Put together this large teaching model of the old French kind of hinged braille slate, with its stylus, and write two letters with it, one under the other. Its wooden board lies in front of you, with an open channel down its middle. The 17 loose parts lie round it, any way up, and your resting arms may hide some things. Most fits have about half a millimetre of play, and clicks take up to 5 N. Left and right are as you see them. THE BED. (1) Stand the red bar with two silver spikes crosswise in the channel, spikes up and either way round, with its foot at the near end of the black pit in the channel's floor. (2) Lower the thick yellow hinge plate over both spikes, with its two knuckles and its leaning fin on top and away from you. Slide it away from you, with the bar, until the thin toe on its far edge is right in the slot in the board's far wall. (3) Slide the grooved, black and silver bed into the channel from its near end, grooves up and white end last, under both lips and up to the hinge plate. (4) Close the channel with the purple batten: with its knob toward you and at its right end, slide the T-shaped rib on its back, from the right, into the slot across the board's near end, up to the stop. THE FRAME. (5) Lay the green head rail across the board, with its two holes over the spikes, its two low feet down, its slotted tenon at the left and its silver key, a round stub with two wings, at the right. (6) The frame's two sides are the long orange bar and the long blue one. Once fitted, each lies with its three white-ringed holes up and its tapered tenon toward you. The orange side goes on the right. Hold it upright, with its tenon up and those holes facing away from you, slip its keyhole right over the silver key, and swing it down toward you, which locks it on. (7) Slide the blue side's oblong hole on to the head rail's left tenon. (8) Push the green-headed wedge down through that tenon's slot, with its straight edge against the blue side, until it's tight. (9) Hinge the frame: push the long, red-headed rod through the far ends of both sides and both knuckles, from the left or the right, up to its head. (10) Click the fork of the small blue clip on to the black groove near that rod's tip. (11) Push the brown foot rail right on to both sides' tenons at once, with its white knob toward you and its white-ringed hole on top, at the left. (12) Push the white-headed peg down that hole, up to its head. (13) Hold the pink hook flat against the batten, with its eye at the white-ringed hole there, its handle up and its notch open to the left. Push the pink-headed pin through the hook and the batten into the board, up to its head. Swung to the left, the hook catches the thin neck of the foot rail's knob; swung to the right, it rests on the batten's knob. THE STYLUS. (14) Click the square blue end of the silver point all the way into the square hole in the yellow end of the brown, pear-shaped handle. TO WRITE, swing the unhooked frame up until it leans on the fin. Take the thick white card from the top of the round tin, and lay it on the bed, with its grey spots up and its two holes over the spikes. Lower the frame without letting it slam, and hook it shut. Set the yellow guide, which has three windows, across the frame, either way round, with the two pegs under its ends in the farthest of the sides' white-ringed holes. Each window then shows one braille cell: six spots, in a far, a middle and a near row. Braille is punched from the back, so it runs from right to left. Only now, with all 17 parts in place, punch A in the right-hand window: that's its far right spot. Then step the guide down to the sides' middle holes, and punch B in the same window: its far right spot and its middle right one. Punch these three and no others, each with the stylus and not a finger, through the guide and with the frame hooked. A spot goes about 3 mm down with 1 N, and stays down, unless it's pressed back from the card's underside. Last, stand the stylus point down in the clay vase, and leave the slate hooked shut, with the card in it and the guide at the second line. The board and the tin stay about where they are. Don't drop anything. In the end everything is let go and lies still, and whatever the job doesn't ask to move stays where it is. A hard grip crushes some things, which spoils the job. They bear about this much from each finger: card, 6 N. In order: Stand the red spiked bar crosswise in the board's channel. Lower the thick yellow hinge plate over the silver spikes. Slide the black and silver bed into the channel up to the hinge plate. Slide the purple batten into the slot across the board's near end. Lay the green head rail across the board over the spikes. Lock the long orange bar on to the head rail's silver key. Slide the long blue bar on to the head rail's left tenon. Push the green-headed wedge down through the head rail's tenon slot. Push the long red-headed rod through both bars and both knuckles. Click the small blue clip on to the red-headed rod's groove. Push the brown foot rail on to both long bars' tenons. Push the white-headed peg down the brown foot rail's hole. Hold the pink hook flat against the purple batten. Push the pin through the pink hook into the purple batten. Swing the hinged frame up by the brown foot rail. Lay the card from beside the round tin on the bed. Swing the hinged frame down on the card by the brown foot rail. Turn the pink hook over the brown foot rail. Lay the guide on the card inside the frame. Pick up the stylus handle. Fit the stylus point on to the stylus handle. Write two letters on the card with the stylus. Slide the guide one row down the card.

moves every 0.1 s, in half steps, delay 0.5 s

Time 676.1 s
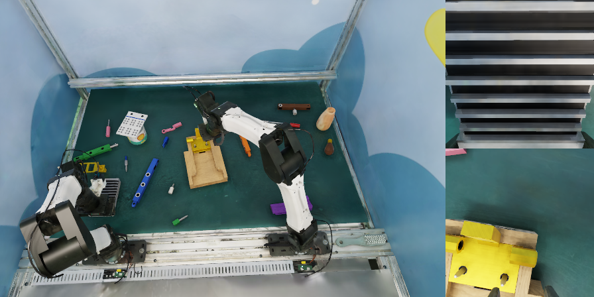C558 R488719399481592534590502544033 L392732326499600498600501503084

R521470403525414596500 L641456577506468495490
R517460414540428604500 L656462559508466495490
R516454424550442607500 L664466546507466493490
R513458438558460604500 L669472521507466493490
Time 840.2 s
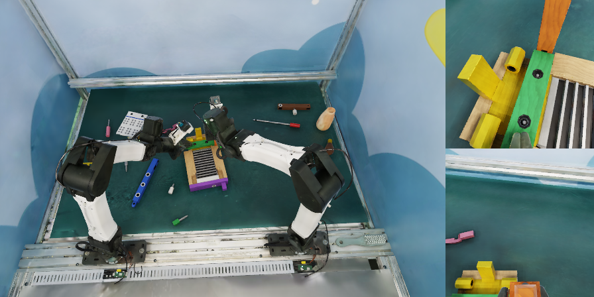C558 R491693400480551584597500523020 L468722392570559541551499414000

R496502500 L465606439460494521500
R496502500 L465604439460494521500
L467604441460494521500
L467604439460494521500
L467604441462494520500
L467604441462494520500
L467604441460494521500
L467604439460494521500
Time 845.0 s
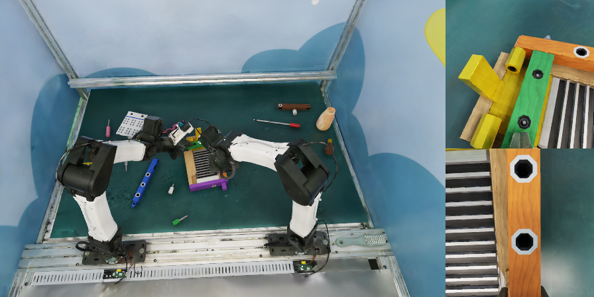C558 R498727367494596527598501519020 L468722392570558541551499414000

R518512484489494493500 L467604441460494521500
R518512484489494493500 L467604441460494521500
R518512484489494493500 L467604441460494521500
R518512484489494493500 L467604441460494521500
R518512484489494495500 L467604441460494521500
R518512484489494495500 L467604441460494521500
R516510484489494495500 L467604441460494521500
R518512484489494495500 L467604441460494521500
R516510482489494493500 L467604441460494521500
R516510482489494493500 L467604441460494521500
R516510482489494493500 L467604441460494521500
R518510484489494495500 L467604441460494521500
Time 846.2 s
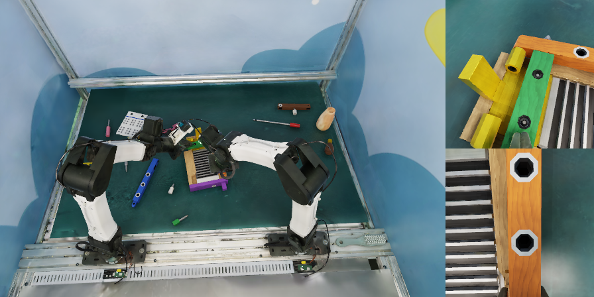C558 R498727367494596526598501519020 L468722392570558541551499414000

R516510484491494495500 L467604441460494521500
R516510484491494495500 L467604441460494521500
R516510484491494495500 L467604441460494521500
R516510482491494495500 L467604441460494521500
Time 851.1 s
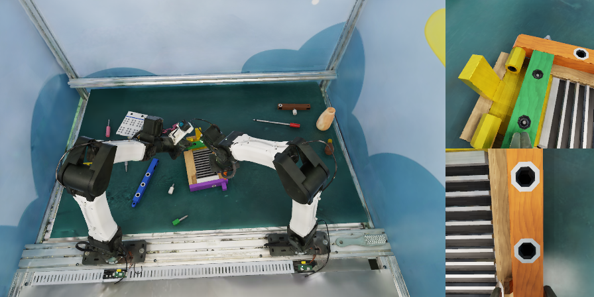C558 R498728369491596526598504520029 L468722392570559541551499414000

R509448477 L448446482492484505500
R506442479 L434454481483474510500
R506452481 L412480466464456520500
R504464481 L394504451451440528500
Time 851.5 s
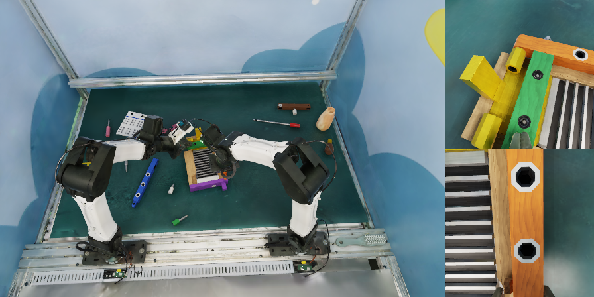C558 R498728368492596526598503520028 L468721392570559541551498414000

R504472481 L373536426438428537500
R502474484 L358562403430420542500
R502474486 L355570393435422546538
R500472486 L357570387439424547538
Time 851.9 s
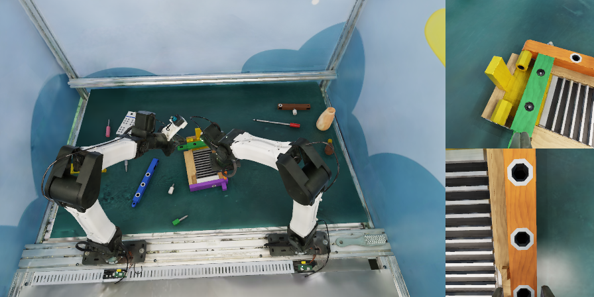C558 R499725368493597525598502520028 L462713390565562544557498418000

R500472486 L382560398452438540524
R500474486 L404544414463452532500
R500472486 L435534439474468523500
R500472486 L457530457480480516500
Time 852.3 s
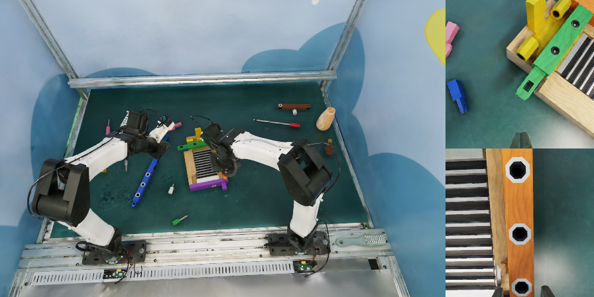C558 R499724367493597524598502520028 L446716382540582542580491441007

R500472486 L472522467485486510500
R500472486 L479520472489490507500
R500472486 L481518474489492505500
R501476488 L483518476491492505500
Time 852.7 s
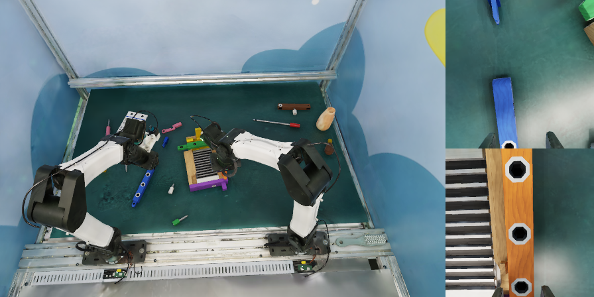C558 R499724367493597524598502520028 L432723371515594530594496466038

R501484490 L483518476491494505500
R503496494 L483518476491494505500
R504502496 L483518476491494505500
L483518476491494505500
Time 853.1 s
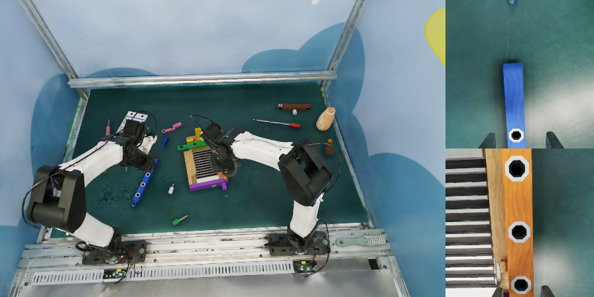C558 R499724367493597524598502520028 L430724369510596528595499470038

L483518476491494505500
L483518476491494505500
L483518476491494505500
L486516479492494503500
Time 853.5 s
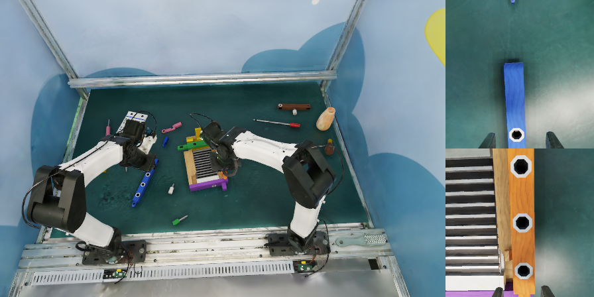C558 R499721366493597524598502520028 L429724369510596528595499470038

L490510485494496503500
L495504492
hold
hold
hold
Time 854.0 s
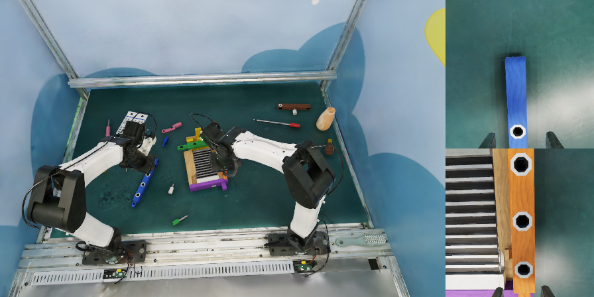C558 R499721365493597524598502520028 L428725368508596526596499471038

L500506500
L500512500
L500524504
L501532508
L501528512
L502524514
L504518518506500497500
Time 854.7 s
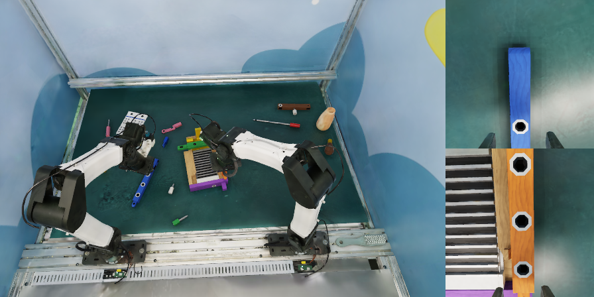C558 R499721365493597524598502520028 L427726366507597524596500473038

L504518516
L504520514
L504520514
L503520512
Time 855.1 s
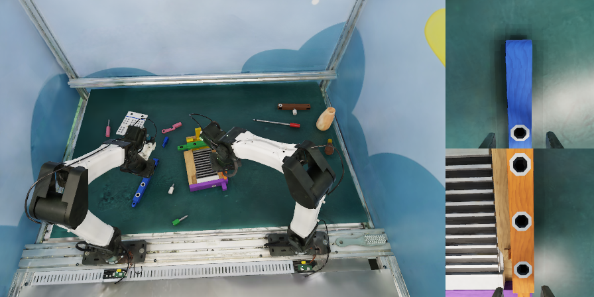C558 R499721365493597524598502520028 L427731365507597522596500473038

L503518512
L503514512
L503508512
L503506512
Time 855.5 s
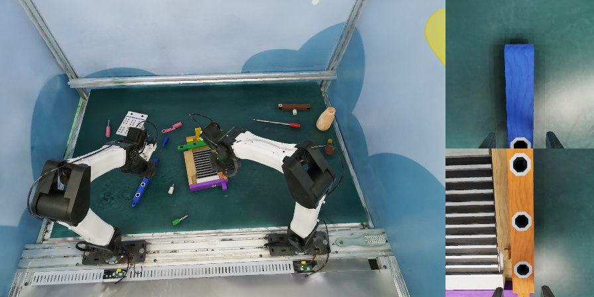C558 R499721365493597524598502520028 L427733366507597522596500473038

L503504508
L503504508
L503504506
L503504506
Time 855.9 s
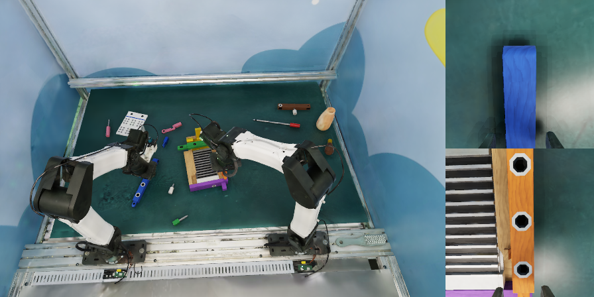C558 R499721365493597524598502520028 L427736366507597523596500473038

L503504506
L503504506
L503504506
L502502504
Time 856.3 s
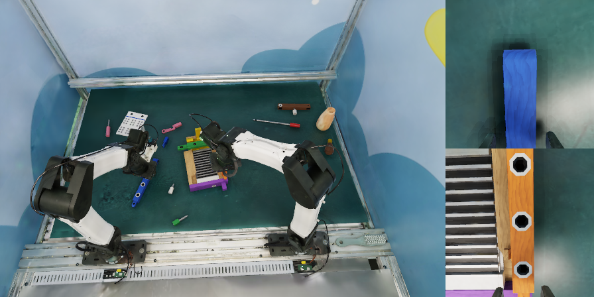C558 R499721365493597524598502520028 L427736367507597523596500473038

L502502504
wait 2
L500500500500500500492
L500500500500500500492
L500500500500500500484
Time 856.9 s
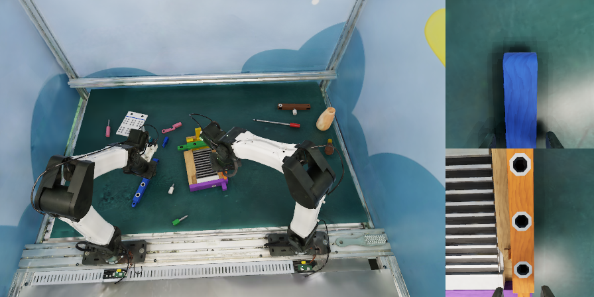C558 R499721365493597524598502520028 L428736367507597524596500473038

L502500500500500500484
L502500500500500500485
L500500500500500500488
L500500500500500500492
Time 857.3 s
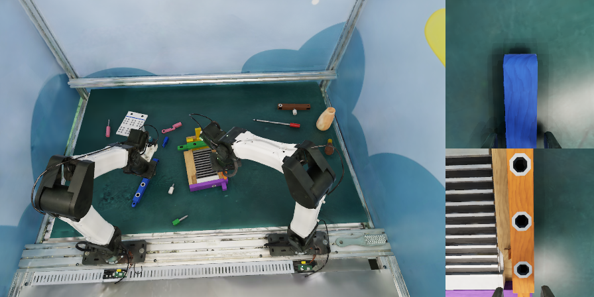C558 R499721365493597524598502520028 L428736368507597524596500473033

L500500500500500500492
L500500500500500500492
hold
hold
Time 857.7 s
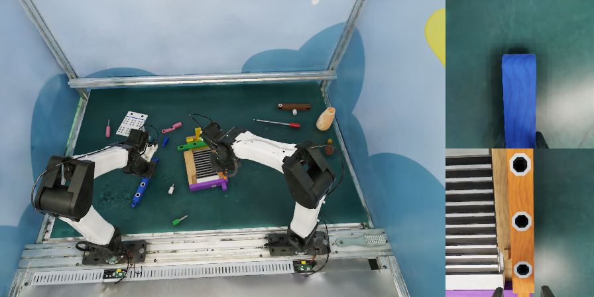C558 R499721365493597524598502520028 L428736368507597524596500473020

hold
R517492506500496502500 L503482512506500499490
R534482512500492502500 L504464522510500497490
R571458520503480506500 L511452523510498497490
R603436525505470508500 L515442526510494497490
R629414516511454511500 L532442539506480497490
R635404505515442510500 L545448545500466498490
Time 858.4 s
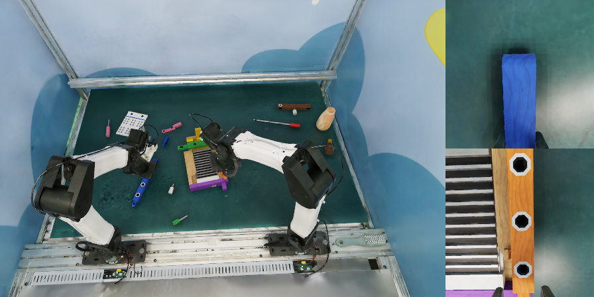C558 R499721365493597524598502520028 L428736368507597524596500473020

R625410486519436506500 L570454555496448498490
R610416476520434502500 L581466555494432499490
R573442468516440500500 L577474544494432501490
R547462469512448499500 L566474533498436500490
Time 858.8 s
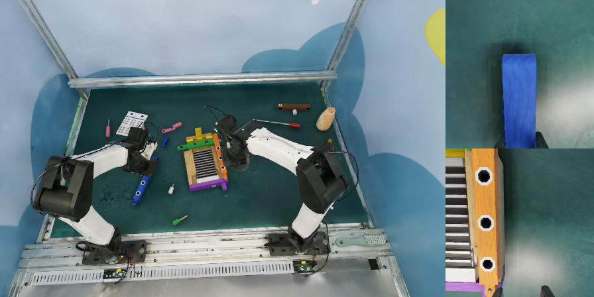C558 R511715369490596526597503525028 L428734369507597525597499475020

R515486476506462499500 L540482516498452502490
R500496484502474502500 L523488504498466504490
R495502491500484504500 L509494495497478506490
R495502494498490504500 L508496495497488506490
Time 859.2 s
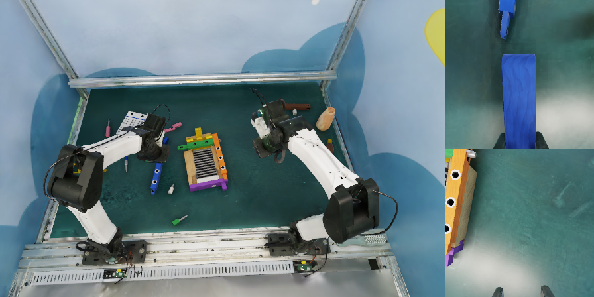C558 R533698371481592535590502544028 L441728379504596526600497496020

R496502496498492504500 L508494497499494506490
R496500496498494504500 L508490499
R496500498501496506500 L506488501
R496500500501496506500 L504486504
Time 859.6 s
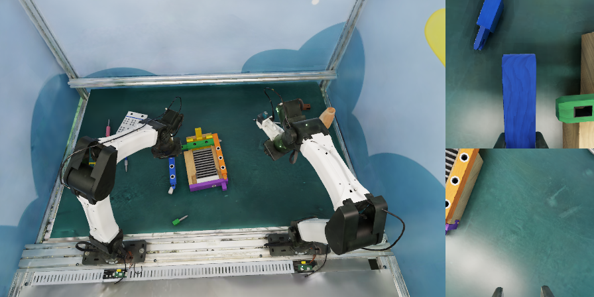C558 R537694368477591535582498558028 L449727382499597525598497518020

R496500500501496506500 L503486506
R496500500501496506500 L503486506
R496500500501496506500 L503486506
R496500500501496506500 L503488506
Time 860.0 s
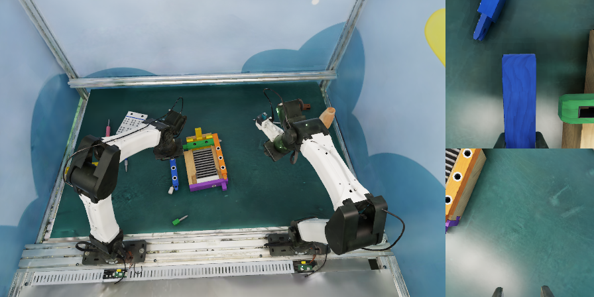C558 R537695367477591534580498559028 L449728381497597523598498522019

L502488504
R496498500 L502490504
L502492502
L502492502
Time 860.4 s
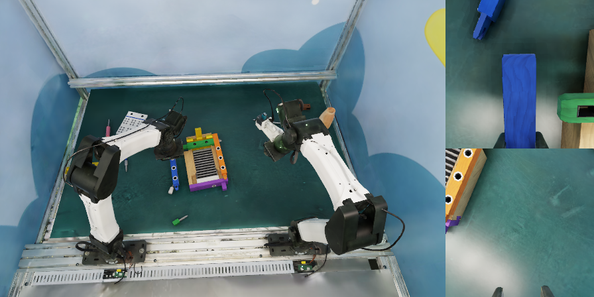C558 R537695367476591534580499560028 L449728381497597523598498522019

L502492502
L502492502
L502492502
L504492502
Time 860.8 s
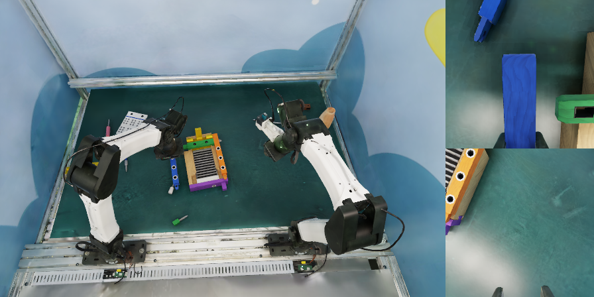C558 R537695367475591534580500560028 L450728382496597523598499522019

L504492502
L502492502
L500494502
L500494502
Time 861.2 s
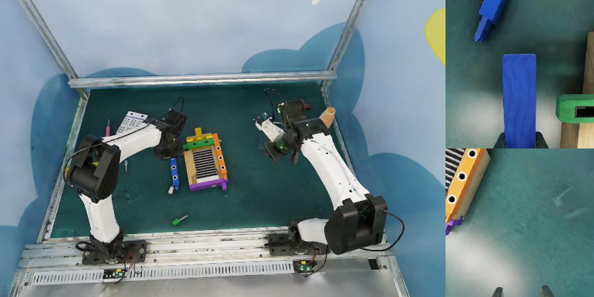C558 R537695367474591533579500561028 L449728382496597523598499522019

L500494502
L500494502
L500494502
L500494502
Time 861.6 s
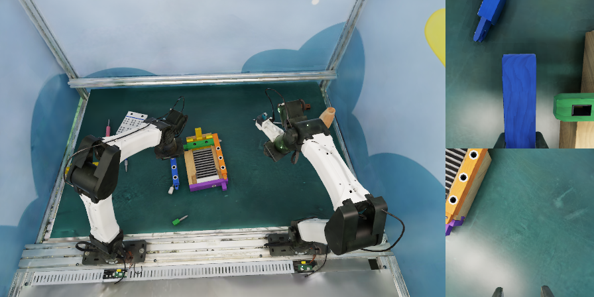C558 R537695367473590534579500561028 L450727382496597523598499522019

L500494502
L502496502
hold
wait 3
L502500502
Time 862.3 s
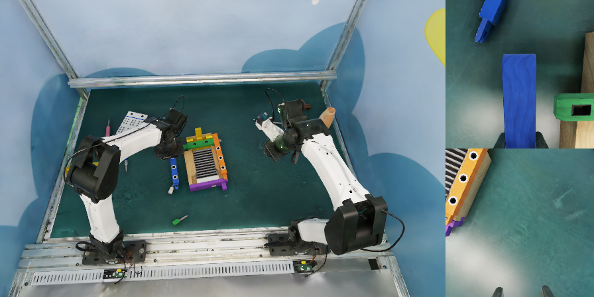C558 R537694367473590534579500561028 L450727382495597524598500522019

L504500502
L508500503
L510502503
L510502503
L506502501
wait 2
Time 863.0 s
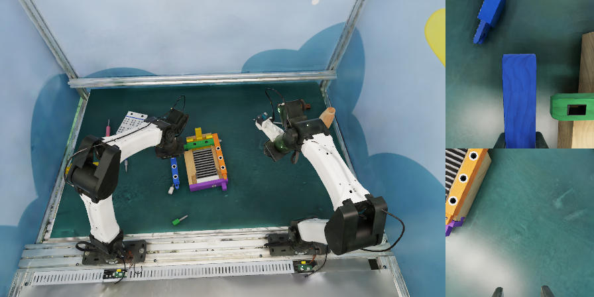C558 R537694367473590534579500561028 L450726382495597524598500522019

hold
hold
L502502500
L504502502498498500490
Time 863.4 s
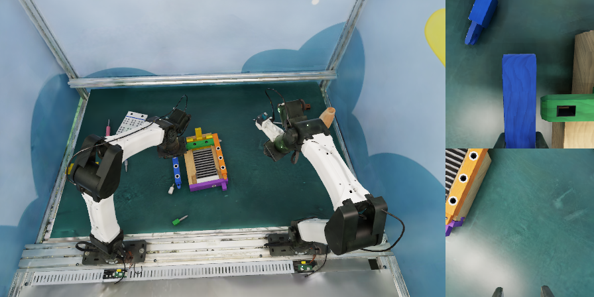C558 R537694367473590534579500561028 L452727383495597524598500521019

L506500501
L508500501
L508500499
L508500499
L508500501500500498490
L506500499
hold
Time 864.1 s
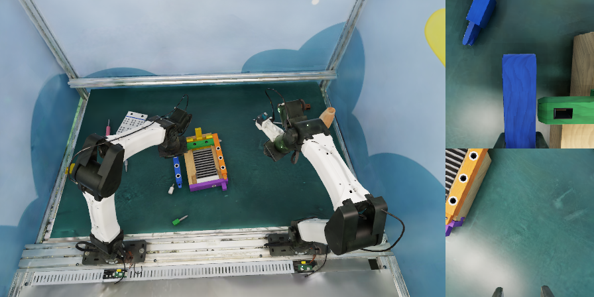C558 R537694367473590534579500561028 L452727383495597523597500522020

hold
hold
hold
L508500501
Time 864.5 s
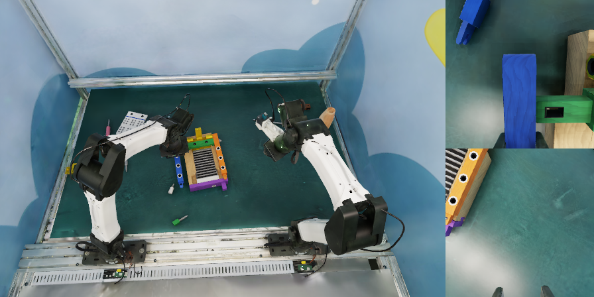C558 R537694367473590534579500561028 L454727383495597523597500522020

L513500505502502496490
L517498506
L519498506
L523498508
L523498508
L523498506
L521498504
L518500502
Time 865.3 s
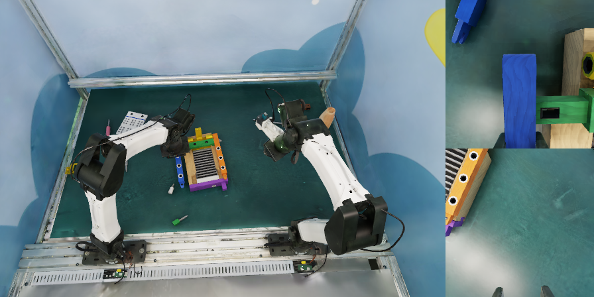C558 R537694367473590534579500561028 L455727383495597524598500522020

L519500504
L519500504
L517498504
L516498502
